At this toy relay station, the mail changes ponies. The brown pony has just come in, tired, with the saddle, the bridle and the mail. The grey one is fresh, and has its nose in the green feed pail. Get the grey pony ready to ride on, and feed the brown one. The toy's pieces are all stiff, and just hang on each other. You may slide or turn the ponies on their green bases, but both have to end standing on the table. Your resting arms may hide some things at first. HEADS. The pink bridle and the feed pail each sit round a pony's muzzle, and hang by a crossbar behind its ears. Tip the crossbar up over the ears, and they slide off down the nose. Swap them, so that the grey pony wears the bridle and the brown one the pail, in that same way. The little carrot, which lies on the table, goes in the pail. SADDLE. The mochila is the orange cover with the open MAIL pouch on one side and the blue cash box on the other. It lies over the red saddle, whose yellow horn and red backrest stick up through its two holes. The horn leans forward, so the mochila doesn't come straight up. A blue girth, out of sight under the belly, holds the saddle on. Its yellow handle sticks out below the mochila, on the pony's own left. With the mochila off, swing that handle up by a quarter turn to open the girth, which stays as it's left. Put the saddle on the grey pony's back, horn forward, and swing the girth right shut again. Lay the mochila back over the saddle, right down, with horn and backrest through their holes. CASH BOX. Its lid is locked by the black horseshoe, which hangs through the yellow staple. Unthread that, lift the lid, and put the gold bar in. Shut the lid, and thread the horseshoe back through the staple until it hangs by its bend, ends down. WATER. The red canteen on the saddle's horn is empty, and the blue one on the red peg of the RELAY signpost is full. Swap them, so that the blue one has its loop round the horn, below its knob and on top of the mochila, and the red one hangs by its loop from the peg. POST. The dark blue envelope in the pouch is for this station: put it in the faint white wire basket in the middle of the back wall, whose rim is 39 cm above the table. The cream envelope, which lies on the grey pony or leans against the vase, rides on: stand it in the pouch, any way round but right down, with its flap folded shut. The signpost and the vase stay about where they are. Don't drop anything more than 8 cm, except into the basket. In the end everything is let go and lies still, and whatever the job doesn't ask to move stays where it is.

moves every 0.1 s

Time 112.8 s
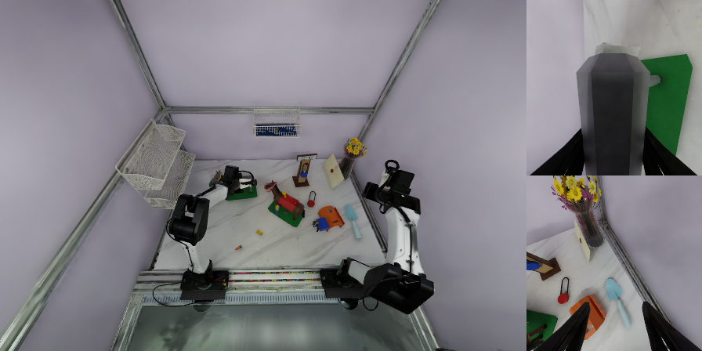C551 R627659358530572563590501457066 L471700400515571569511568427062

L504472465504474500490
L500472468505471500490
L496472468506470501490
L494472468506469502490
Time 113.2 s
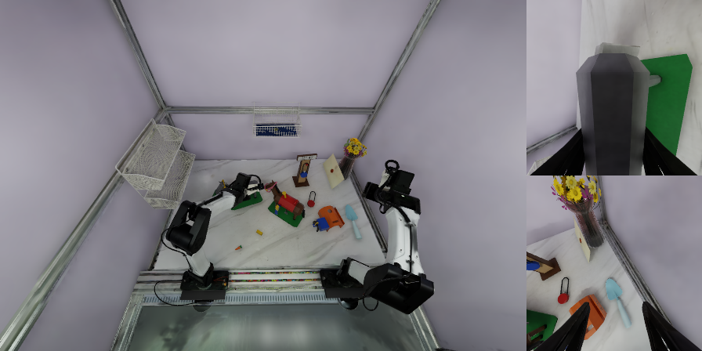C551 R627659358530572563590501457066 L477700388501572569527566430062

L492473466506468502490
L489473465506467503490
L487473464506467503490
L485474465506468504490
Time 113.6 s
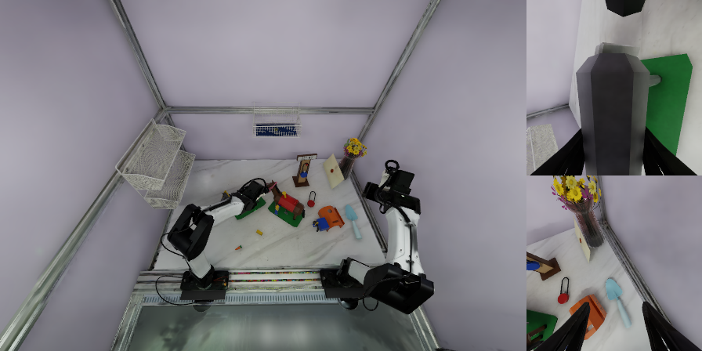C551 R627659358530572563590501457066 L481699377484572567543566438062

L484474468505470504490
L482474478505476505490
L481478486506480506490
L481483492507484507490
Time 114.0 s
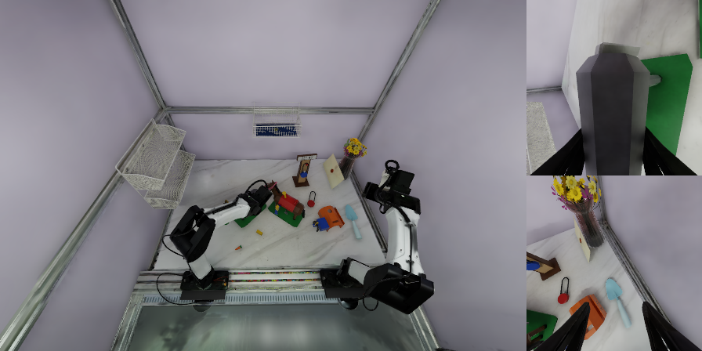C551 R627659358530572563590501457066 L482699369474574562554564446062

L482487497507488508490
L483490500506490508490
L484493501505492507490
L485492501504494507490
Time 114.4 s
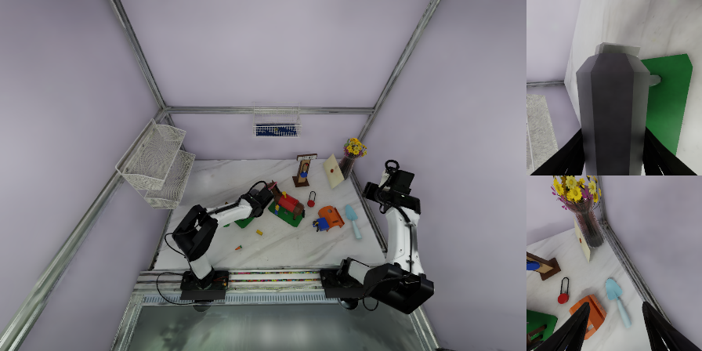C551 R627659358530572563590501457066 L481699368470572563555567450062

L485495501504494506490
L485498501503494505490
L485501500503494505490
L485502500503495505490
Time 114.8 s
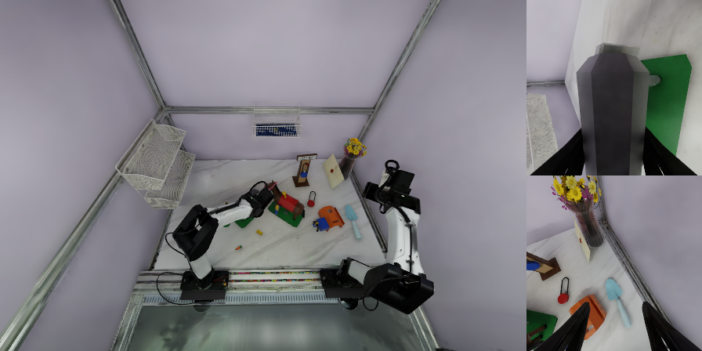C551 R627659358530572563590501457066 L481700368470571564555568451062

L485502500503495505490
L485501499502495505490
L486500499501495505490
L486500498501495505490
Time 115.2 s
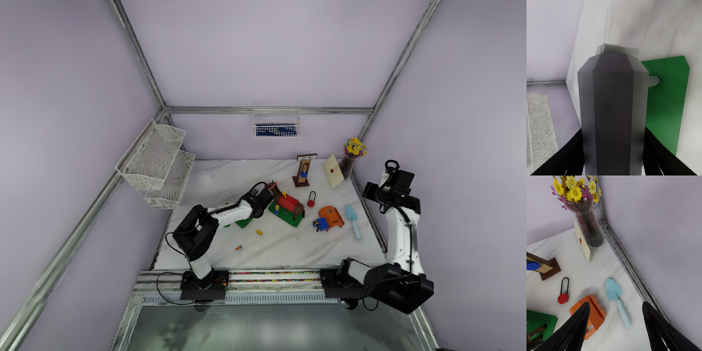C551 R627659358530572563590501457066 L481700368469570565555568452062

L486500498500495505490
L486500498500495505490
L487500498500496505490
L488500498500497504490
